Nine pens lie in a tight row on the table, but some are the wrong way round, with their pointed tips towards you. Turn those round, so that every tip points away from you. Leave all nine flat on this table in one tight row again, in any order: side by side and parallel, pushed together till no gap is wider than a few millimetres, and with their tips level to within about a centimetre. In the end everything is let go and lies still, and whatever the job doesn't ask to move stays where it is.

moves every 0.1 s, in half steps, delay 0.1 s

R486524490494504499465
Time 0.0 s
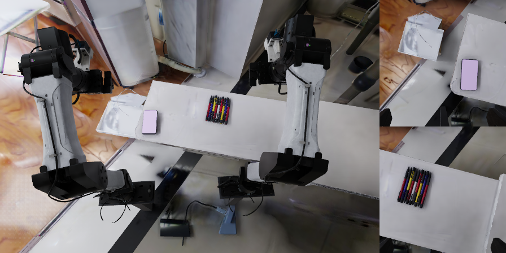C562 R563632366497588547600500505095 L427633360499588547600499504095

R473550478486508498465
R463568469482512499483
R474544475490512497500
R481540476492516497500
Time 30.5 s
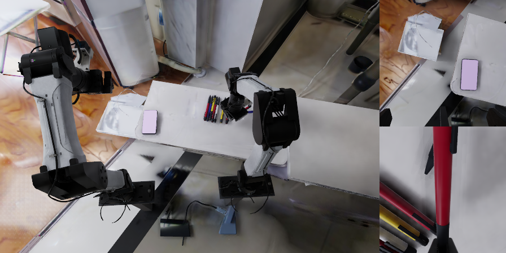C562 R546699366499600498555499417009 L427633360499588547600499504094

R529502494500558500500
R532508496500558498500
R535522503500552498500
R535532507500544498500
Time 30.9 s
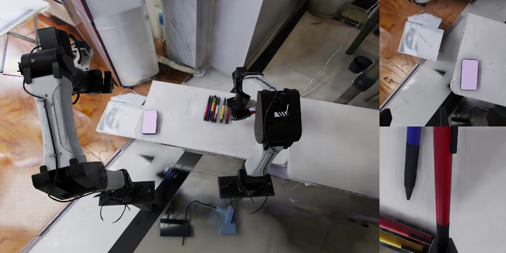C562 R551699367499600499531499405009 L427633360499588547600499504094

R527536504498532498500
R525530507496522499500
R521522507498514498500
R521516509498510498500
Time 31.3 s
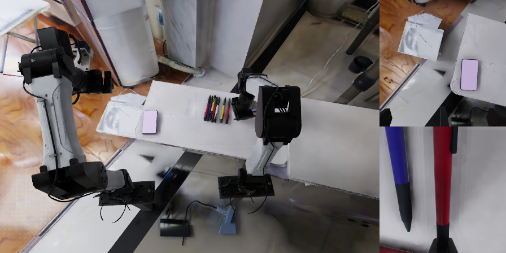C562 R556704370499600498516498401009 L427633360499588547600499504094

R516506510500506498500
R514502512
R514502510
R516504510
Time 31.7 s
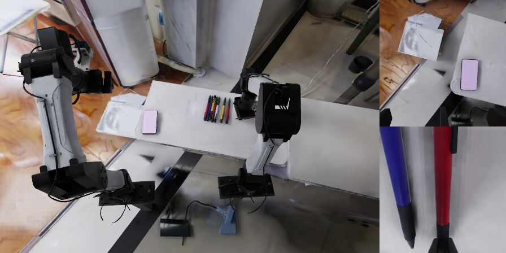C562 R558705371499600498513499401009 L427633360499588547600499504094

R516504510
R516504510
R513502506
R508502501
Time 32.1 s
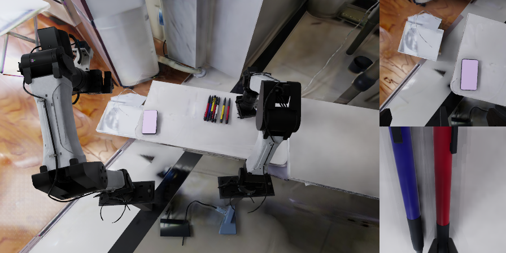C562 R560706373499600498512499401009 L427633360499588547600499504094

R504500499
hold
hold
hold
R502502498
hold
R502502498
R502500498
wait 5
R504500497
R504500497
hold
hold
R502500498500500500510
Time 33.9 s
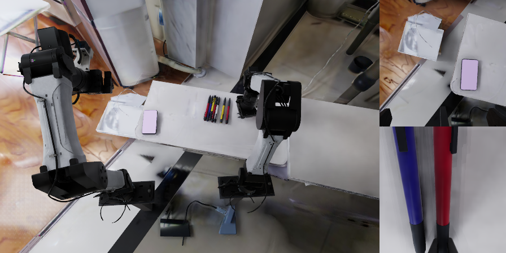C562 R561706374499600498513498401009 L427633360499588547600499504094

R500500498500500500510
R500500498500500500507
hold
hold
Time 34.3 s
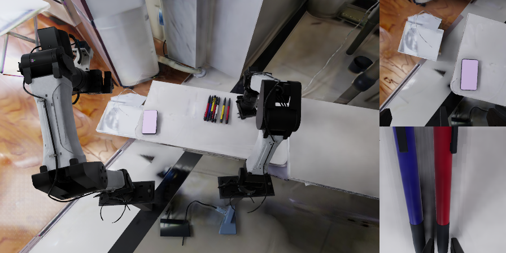C562 R561706374499600498513498401018 L427633360499588547600499504094

hold
R500482498
R500466498
R500450498
R500436500
R482446486502486500500
R464464473500470500500
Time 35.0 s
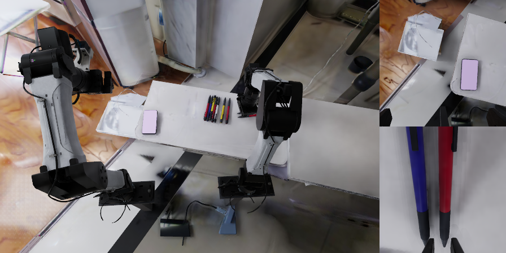C562 R561701374499600498513498401018 L427633360499588547600499504094

R450480461498458500500
R441492456498450500500
R443496453498450500500
R446494457500450500500
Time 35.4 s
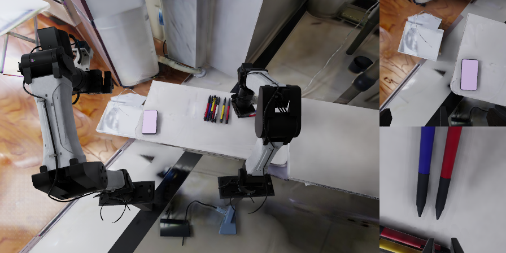C562 R553699369500600498536498407018 L427633360499588547600499504094

R446492463500450502500
R447492465502448502500
R447494465502448502500
R446496463502448502500
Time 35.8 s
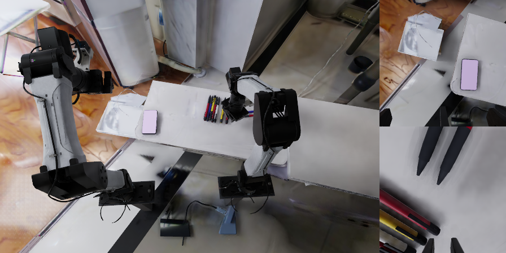C562 R545698365500600497556498417018 L427633360499588547600499504094

R445494465502450502500
R445494467502450502500
R445494467502450502500
R447496465502450502500
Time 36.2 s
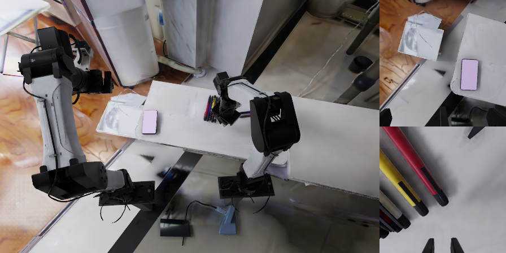C562 R535698359501600497578497438018 L427633360499588547600499504094

R449496465502450502500
R449496465502450502500
R447498467503450504500
R447498469503450504500
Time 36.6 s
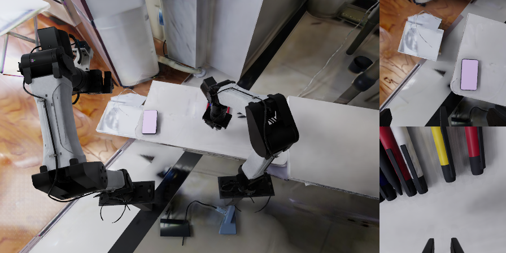C562 R526699354502600497592497461018 L427633360499588547600499504094

R462514489503460504500
R477524509505472503500
R490526516503484504500
R497528521500490502500
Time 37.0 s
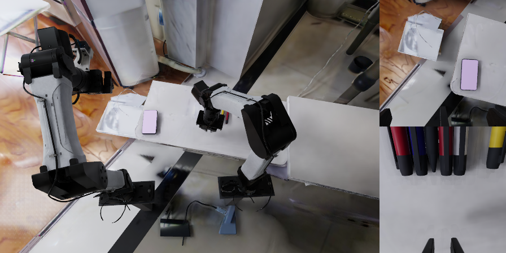C562 R521701353501600498597498477018 L427633360499588547600499504094

R501522522
R502518526
R497508525
R495502525
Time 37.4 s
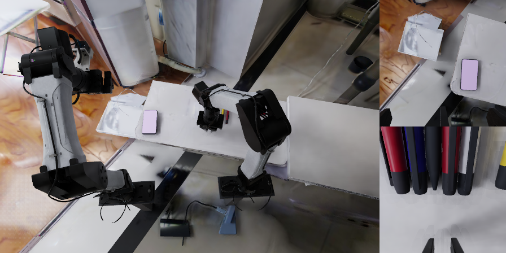C562 R523704355502600497598497479018 L427633360499588547600499504094

R494500527505498503500
R498502527
R498504527
R497504525
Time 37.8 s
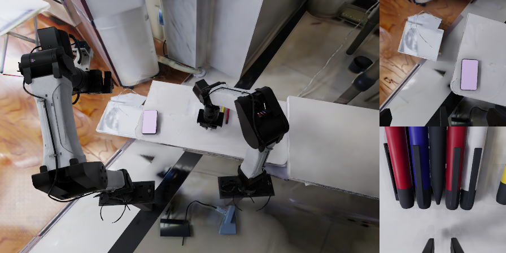C562 R523704358502600497598498480018 L427633360499588547600499504094

R497502521
R496500515
R495498511
R495498509
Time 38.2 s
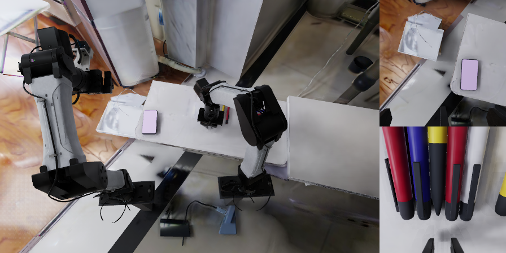C562 R523705360502600497598497480018 L427633360499588547600499504094

R495498509
R493498509
R493498509
R495498509
R495498509
R495498509
R495498509
R495498509
R495498509
R495500507
R496500503
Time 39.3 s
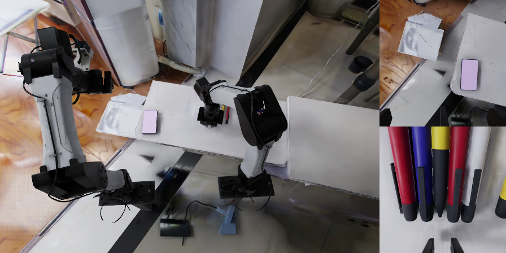C562 R523705361501600499598498480018 L427633360499588547600499504094

hold
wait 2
R501504508500502502493
R502506516500502502493
R502506518
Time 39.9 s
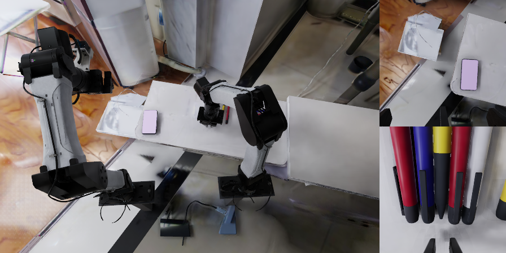C562 R523705361501600499598499479013 L427633360499588547600499504094

R500504516
R500504514
R500504512
R502504514
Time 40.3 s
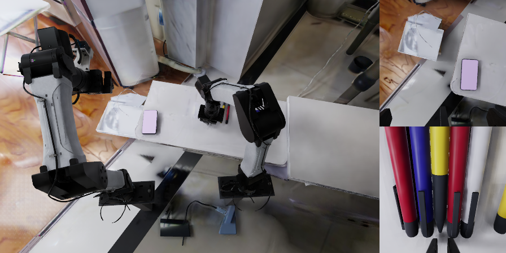C562 R523706364501600499598499479012 L427633360499588547600499504094

R502504514
R500502512
R499502508
hold
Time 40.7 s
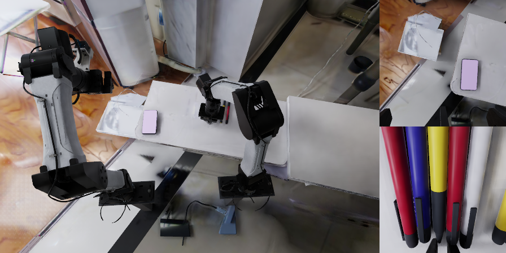C562 R524706367501600499598499479012 L427633360499588547600499504094

hold
hold
hold
R498500498498500500489
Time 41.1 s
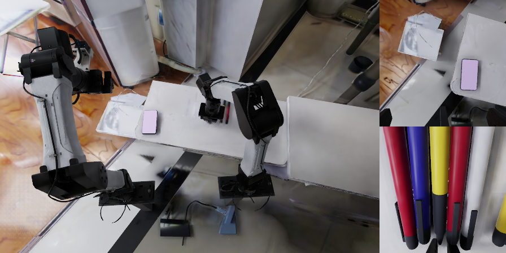C562 R524706367501600499598499479012 L427633360499588547600499504094

R498500498498500500489
hold
R499500496
R499500494
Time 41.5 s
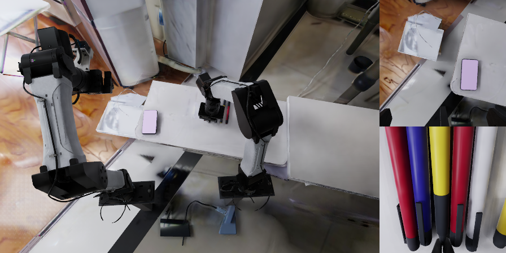C562 R524706367501600499598499479003 L427633360499588547600499504094

R495496480498502500498
R489490467
R487488451
R487486439
R489484435
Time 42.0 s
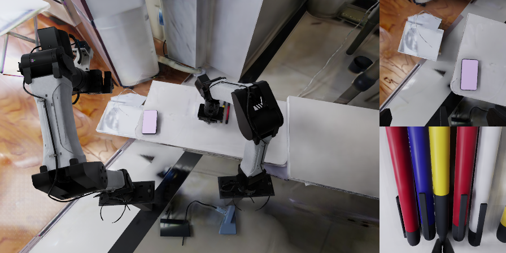C562 R522706363501600498598498480003 L427633360499588547600499504094

R489482439500506502498
R494486454500508502519
R498490470500506500519
R501494482498506500513
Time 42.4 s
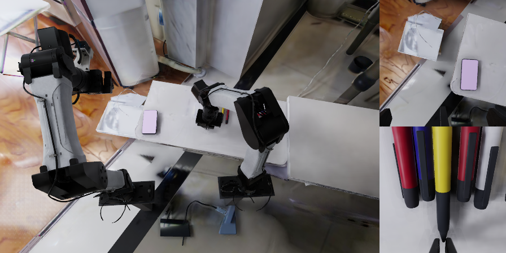C562 R521704358501600499598499479021 L427633360499588547600499504094

R504496483
R504496483
R504496483
R505498495
R509502509
R511504519
R508506525
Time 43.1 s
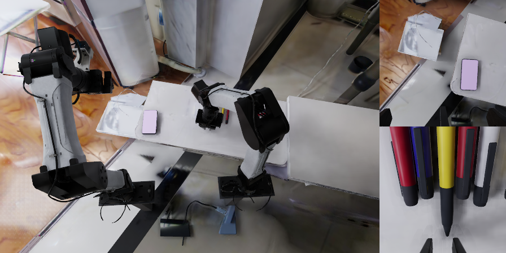C562 R521704358500600499597499477021 L427633360499588547600499504094

R505508523
R502506516
R502504514
R502504516
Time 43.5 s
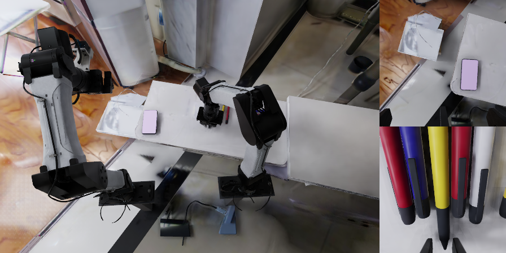C562 R522705361501600498597499477021 L427633360499588547600499504094

R503506520
R503506522
R502506518
R500504512
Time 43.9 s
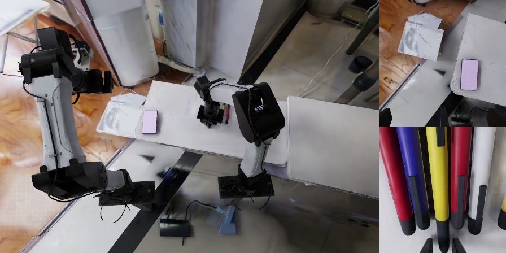C562 R523706363501600498597499477021 L427633360499588547600499504094

R499502508
R499502506
R499502506
R499502506
R499502506
R499502506
R499502506
R499502506
R499502504
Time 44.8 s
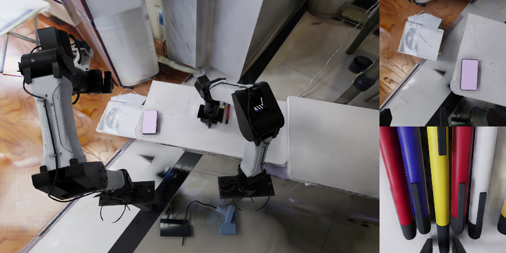C562 R523706364501600498597499477021 L427633360499588547600499504094

hold
hold
hold
R498500502502500500486
R498500502502500500486
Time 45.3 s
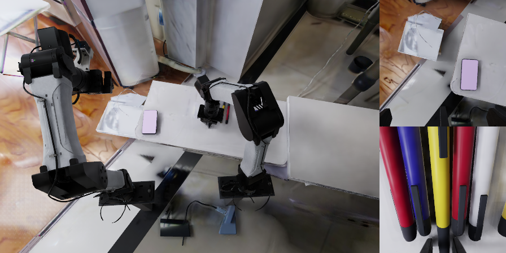C562 R523706364501600498597499478017 L427633360499588547600499504094

R498500502502500500494
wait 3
R502472500
R504444499500502500500
R518440498500518500500
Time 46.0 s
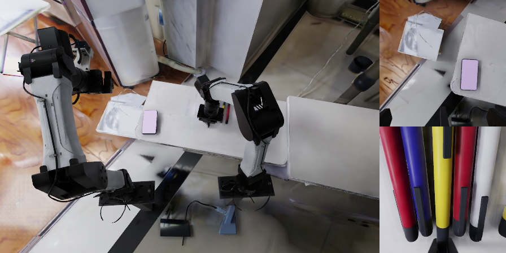C562 R523705365501600498597499478009 L427633360499588547600499504094

R533444491500534500500
R548462481500548500500
R551478477498554498500
R551490475496556499500
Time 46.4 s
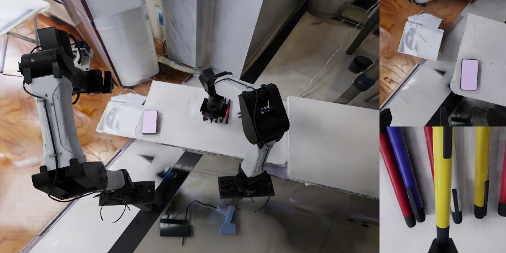C562 R527699366500600500593500464009 L427633360499588547600499504094

R553496472496556499500
R553498474496558499500
R551494475498558500500
R548494479500558500500
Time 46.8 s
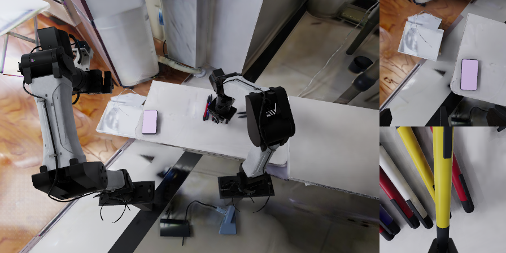C562 R536699364500600498578499437009 L427633360499588547600499504094

R546494480500558500500
R544496482500556500500
R546496481500558500500
R546496481502558500500
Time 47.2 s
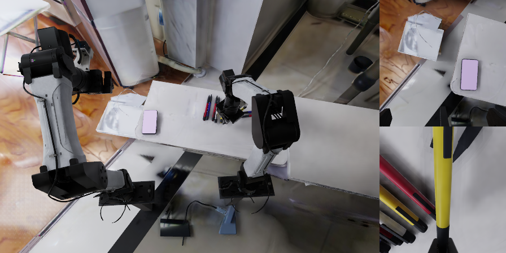C562 R542699363500600498561498421009 L427633360499588547600499504094

R544496484502558500500
R545500488502556500500
R545506492502556500500
R544520500502550500500
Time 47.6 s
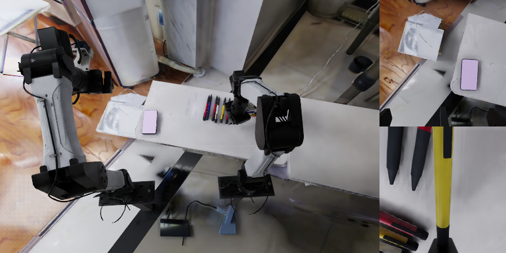C562 R550699362500600498537498407009 L427633360499588547600499504094

R539528507502544500500
R527528506500532500500
R523528507498520500500
R521522507498512500500
